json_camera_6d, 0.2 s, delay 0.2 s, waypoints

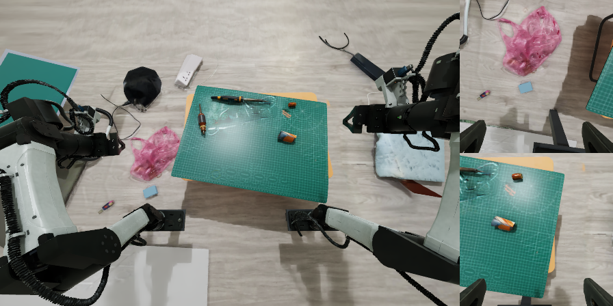R 377 -89 466, 0 -13 99, 100 0 0, 94. L -406 -19 548, -4 1 100, 99 -11 4, 94. Camera 998, 0 -32 -95
{"right": {"position": [0.377, -0.089, 0.466], "rotation": [0.003, -0.992, -0.128, 1.000, 0.003, -0.001], "gripper": 0.094}, "left": {"position": [-0.406, -0.019, 0.548], "rotation": [-0.106, -0.994, 0.010, 0.993, -0.106, 0.044], "gripper": 0.094}}

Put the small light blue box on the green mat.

{"right": {"position": [0.377, -0.089, 0.466], "rotation": [0.003, -0.992, -0.128, 1.000, 0.003, -0.001], "gripper": 0.094}, "left": {"position": [-0.430, 0.021, 0.579], "rotation": [-0.119, -0.993, 0.016, 0.991, -0.118, 0.064], "gripper": 0.094}}
